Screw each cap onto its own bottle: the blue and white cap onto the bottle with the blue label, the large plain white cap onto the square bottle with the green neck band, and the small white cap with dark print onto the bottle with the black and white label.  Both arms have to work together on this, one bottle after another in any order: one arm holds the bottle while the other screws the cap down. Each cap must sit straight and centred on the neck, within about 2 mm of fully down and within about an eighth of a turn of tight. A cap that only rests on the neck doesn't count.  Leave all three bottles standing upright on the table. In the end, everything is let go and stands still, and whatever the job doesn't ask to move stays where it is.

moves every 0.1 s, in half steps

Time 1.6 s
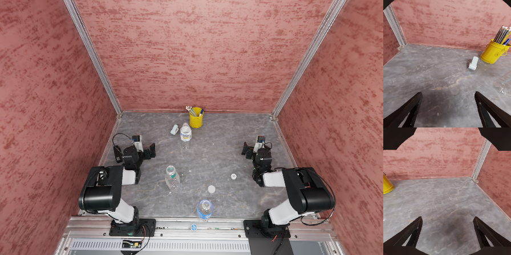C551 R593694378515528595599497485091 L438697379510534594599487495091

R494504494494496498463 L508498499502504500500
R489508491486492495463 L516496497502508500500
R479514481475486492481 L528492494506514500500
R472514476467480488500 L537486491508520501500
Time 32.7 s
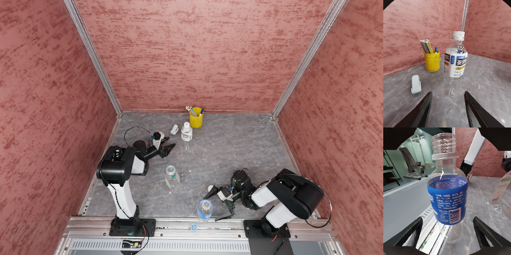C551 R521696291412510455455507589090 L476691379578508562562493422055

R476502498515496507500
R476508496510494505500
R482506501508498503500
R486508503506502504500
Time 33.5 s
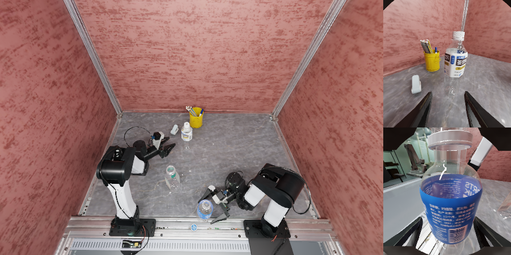C551 R516698288415510449449503586090 L476691379578508562562493422055

R488506505504508502500
R490502507504508502500
R495500508504508502500
R497500508504508502500
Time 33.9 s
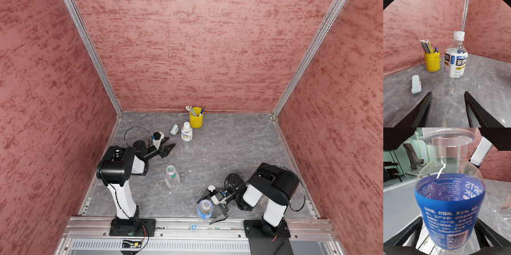C551 R515699288414510449449502586090 L476691379578508562562493422055

R498502506504508502500
R498502506502508500500
R500504504
hold
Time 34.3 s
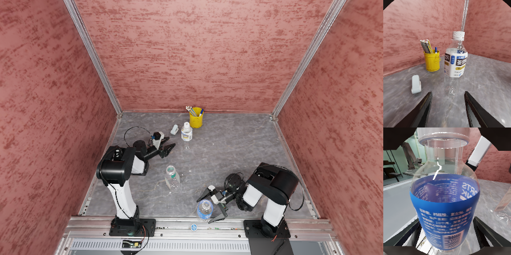C551 R515698289413510452452500588090 L476691379578508562562493422055

R502504498
R502502498
hold
hold
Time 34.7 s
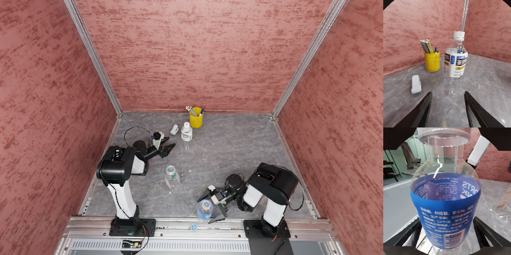C551 R515699289412510453453501588090 L476691379578508562562493422055

hold
R502500498500498500460
R502500498500498500460
R500500498500498500460
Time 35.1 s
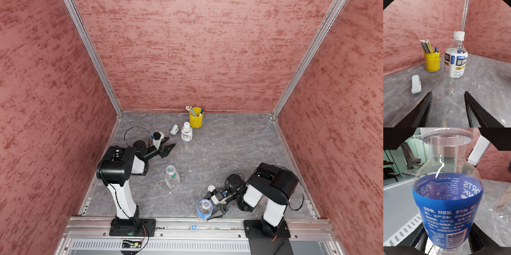C551 R515699289412510453453501588061 L476691379578508562562493422055

R500500498500498500460
R500500500500498500460
R500500500500498500460
R500490498 L526486492488498501500
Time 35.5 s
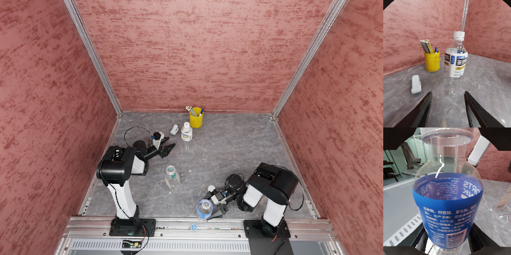C551 R515699289412510453453501588060 L476691379578508562562493422055

R500480498 L549470484476496502500
R500478500 L553466484476496502500
R504474504 L562466475468496502500
R507476510 L559484478458490503500
